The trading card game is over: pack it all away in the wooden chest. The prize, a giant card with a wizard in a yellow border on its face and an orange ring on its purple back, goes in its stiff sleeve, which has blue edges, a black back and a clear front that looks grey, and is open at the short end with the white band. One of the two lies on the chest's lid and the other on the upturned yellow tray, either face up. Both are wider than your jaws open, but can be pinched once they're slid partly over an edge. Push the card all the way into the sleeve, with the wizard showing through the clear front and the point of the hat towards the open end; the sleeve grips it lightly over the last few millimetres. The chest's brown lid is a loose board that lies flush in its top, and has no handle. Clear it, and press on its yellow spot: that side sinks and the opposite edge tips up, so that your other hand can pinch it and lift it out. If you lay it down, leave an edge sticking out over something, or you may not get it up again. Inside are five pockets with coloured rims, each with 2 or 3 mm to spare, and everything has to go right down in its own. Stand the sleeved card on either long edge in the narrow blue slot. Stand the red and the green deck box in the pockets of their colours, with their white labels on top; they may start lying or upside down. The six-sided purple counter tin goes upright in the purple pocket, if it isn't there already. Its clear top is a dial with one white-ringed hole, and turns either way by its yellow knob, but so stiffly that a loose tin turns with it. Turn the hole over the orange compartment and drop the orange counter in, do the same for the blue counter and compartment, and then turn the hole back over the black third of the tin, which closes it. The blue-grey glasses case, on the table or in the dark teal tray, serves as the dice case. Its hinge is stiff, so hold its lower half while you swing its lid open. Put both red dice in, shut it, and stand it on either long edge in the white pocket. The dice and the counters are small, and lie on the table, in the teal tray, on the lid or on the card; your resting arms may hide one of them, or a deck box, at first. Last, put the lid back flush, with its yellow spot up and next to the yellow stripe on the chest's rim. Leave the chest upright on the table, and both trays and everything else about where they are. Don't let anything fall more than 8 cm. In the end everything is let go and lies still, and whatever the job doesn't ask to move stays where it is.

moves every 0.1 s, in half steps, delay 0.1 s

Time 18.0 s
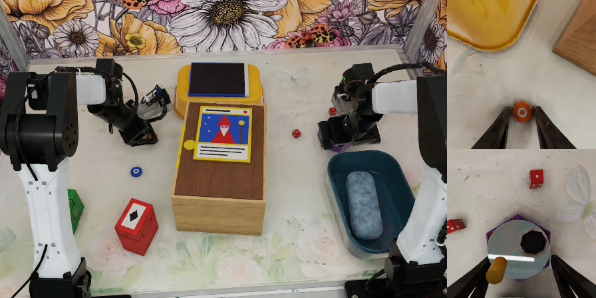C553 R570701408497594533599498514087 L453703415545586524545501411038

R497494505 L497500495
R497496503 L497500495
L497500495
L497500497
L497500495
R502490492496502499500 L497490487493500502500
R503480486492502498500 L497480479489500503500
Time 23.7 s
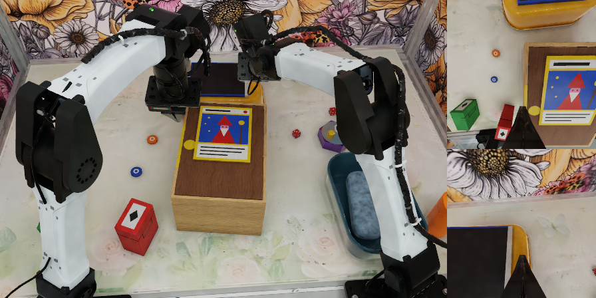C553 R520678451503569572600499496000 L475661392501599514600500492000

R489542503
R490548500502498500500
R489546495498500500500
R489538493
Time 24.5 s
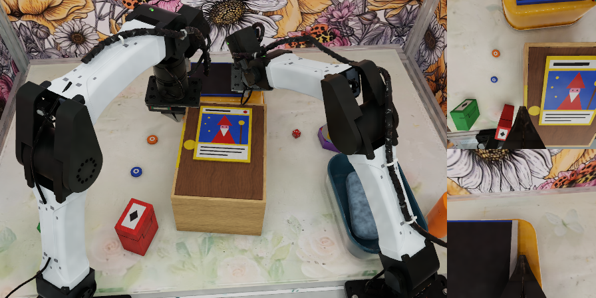C553 R515686451503569572600499497000 L475661392501599514600500492000

R454508493
R461510490
R477510492
R483510494
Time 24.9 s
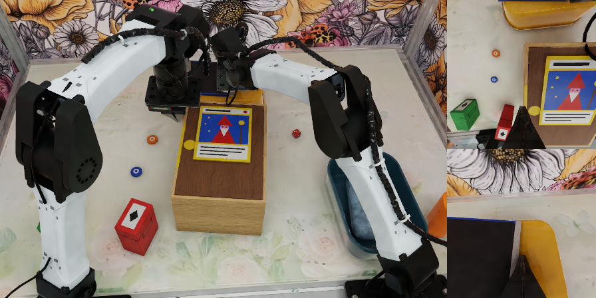C553 R506686451502569572600499498000 L475661392501599514600500492000

R487508495
R484508496
R485508494498502500500
R489508493
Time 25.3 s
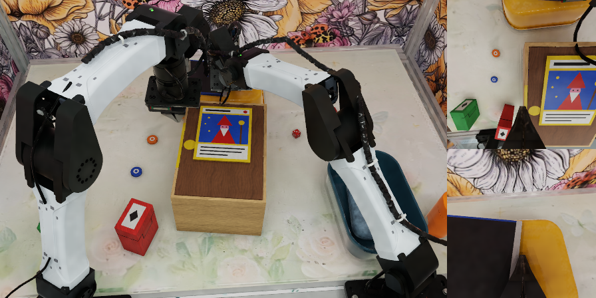C553 R503686451503569572600499497000 L475661392501599514600500492000

R491506496
R488504499500500500500
R485502501
R488504499
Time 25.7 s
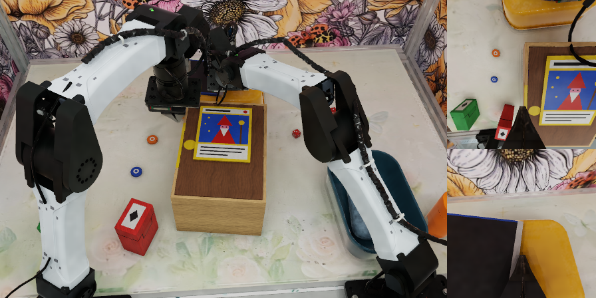C553 R501686451502569572600499498000 L475661392501599514600500492000

R492504498
R497504497
R501504496
R500504498
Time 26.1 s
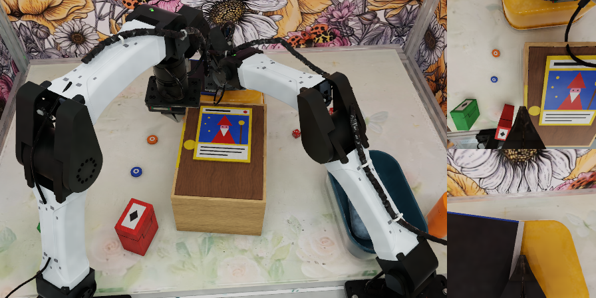C553 R500686452502569572600499498000 L475661392501599514600500492000

R500504498
R500504498
R500504498
hold
hold
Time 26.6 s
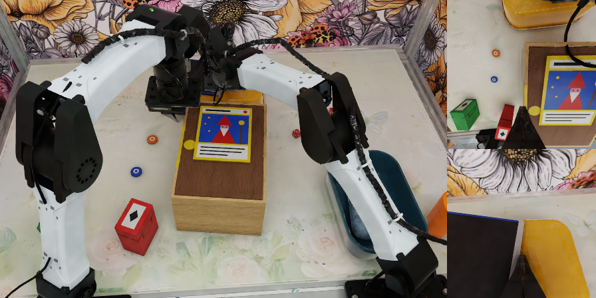C553 R500686451502569572600499498000 L475661392501599514600500492000

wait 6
R505494495499500498500
R511488490495500497500
R523460489493500496500
R534432488490500498500
R558398490491502502500
R571366495494504509500
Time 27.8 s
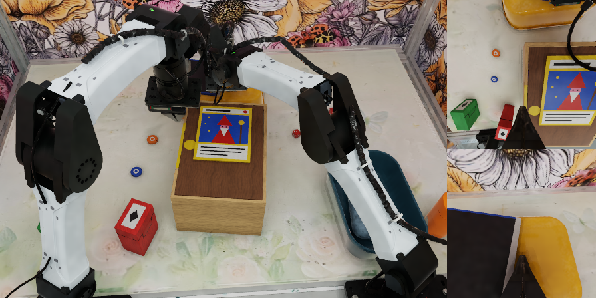C553 R501685449505572569600495497000 L475661392501599514600500492000

R564374501500504510500
R574352502502506515500
R578348495502504515500
R586342484500504516500
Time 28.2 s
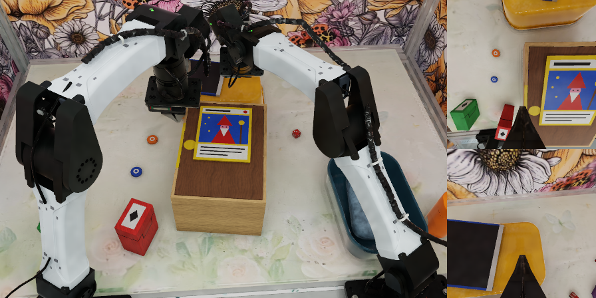C553 R513672449508575566600496493000 L475661392501599514600500492000

R565366487502504515500
R570364484504504516500
R555380485507502514500
R553388486509502513500
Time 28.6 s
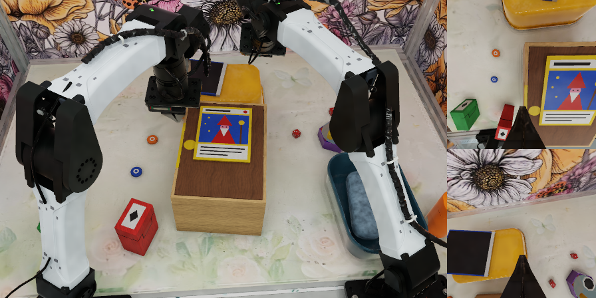C553 R523658449508575566599500488000 L475661392501599514600500492000

R535404490509500513500
R522418493510500511500
R510434492508498510500
R506444491508496508500
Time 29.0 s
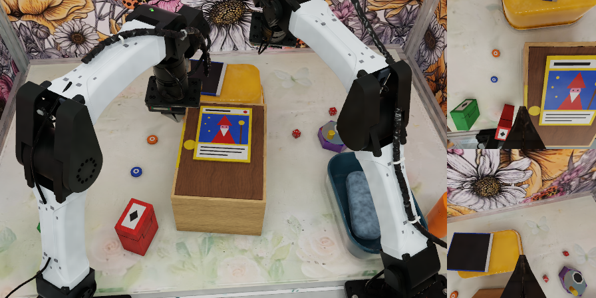C553 R527652449508574567599502486000 L475661392501599514600500492000

R506448491506496508500
R506448493508496508500
R508452494506498508500
R507464498505498505500
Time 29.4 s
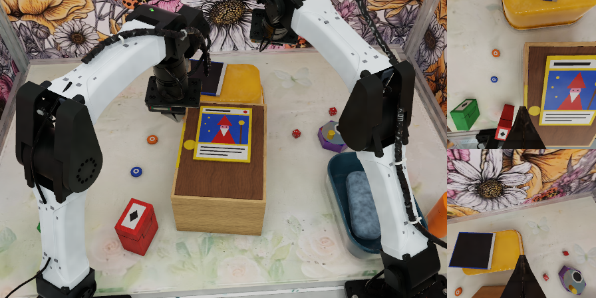C553 R527649448506573568599505487000 L475661392501599514600500492000

R506486500
hold
R498506501
R498504501
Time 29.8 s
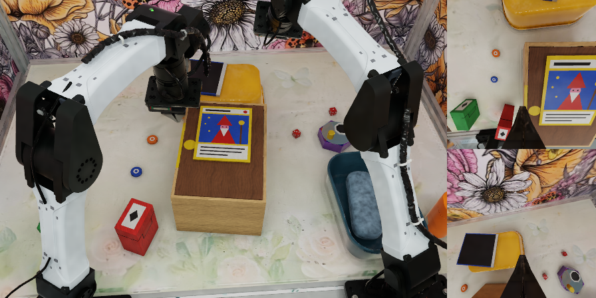C553 R528645448504572569599507488000 L475661392501599514600500492000

R498504501
R500504502
hold
R498504501
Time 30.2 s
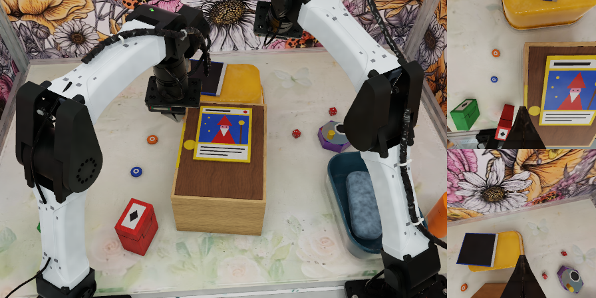C553 R528645448504573569599507488000 L475661392501599514600500492000

R498504501
R498504501
R498504501
R498504501
R498504501
R500504502
R500504502
hold
R500504502
L503504503500500498500
L506510508503498497500
L508522508
L510528509
L510520509
L508514508505498497500
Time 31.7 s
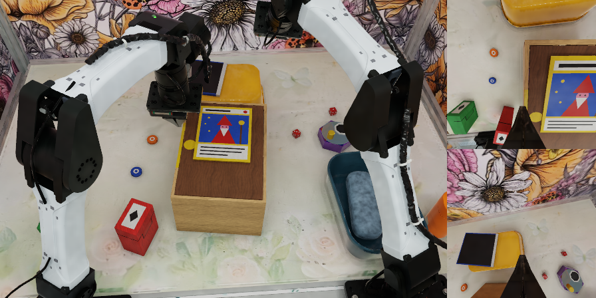C553 R528645448504572569599507488000 L475665392501599513600500492000

L509512506
L508516502
R500504500 L508512502
R500504500 L508510500502500499500
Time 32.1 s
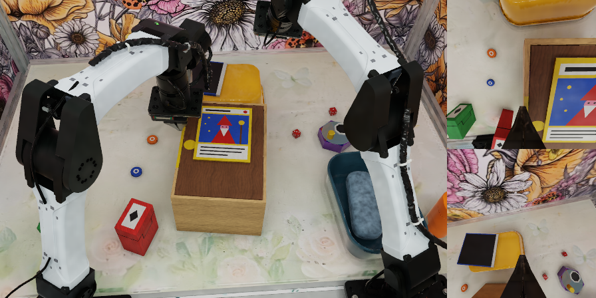C553 R527645448503572569599507488000 L475669392501599513600500492000

R500504500 L507512498
R500504500 L505514495
L505514495
R500504500 L505514495
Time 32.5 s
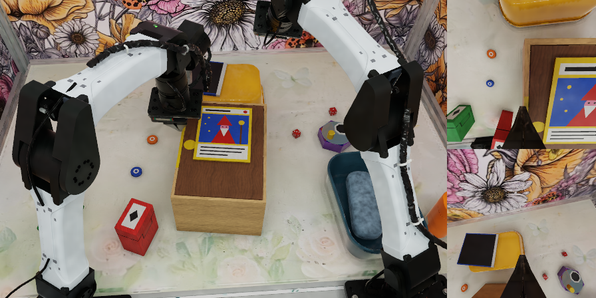C553 R527645448503572569599507488000 L475669392502599515600499492000

R500504500 L505514495
L505514495
L505512495
L505514495
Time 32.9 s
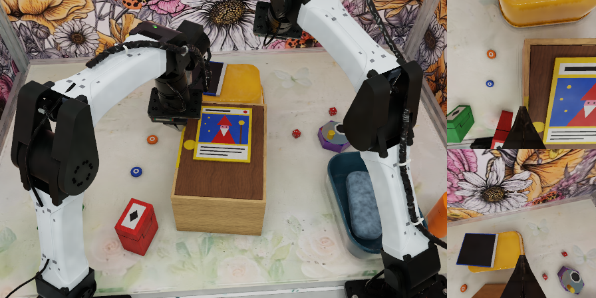C553 R527646448504573569599507488000 L475669392502599515600499492000

L505514495
L505514495
L505510495
L505508495
L511506497
L516504496
L530504495
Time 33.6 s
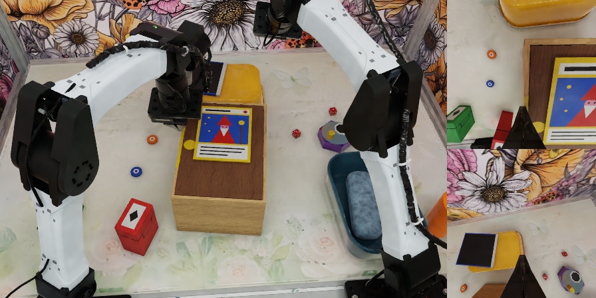C553 R527646448504573569599507488000 L475669392501599516600500492000

L543504494
L552504497
L559504496
L559502496494496499500
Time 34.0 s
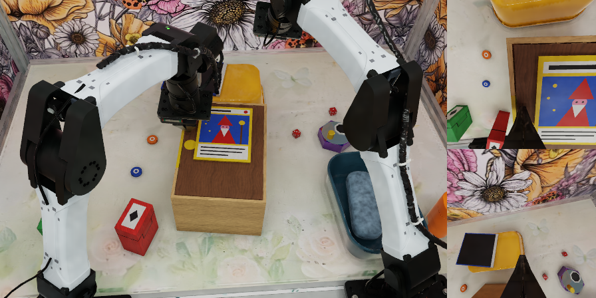C553 R527646448504573569599507488000 L481668392500599516600501491000

L557504496494496499500
L555504495496494499500
L549504494496494499500
L540504496496496499500
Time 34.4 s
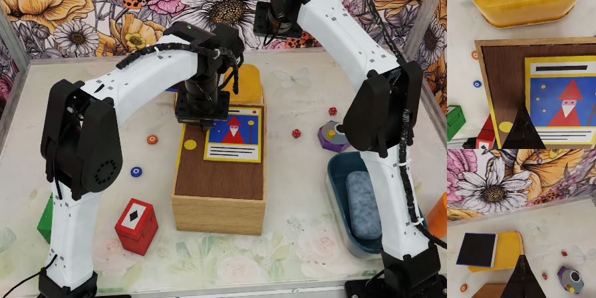C553 R527646448504573569599506488000 L489668391500599515600501491000

L534504496
L530504497
L530504497
L529504499
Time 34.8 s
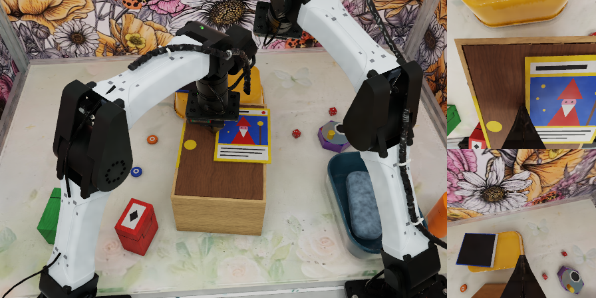C553 R528646448504573569599506488000 L494668391500599515600501491000

L525504498
L523504499
L525502498
L521504499
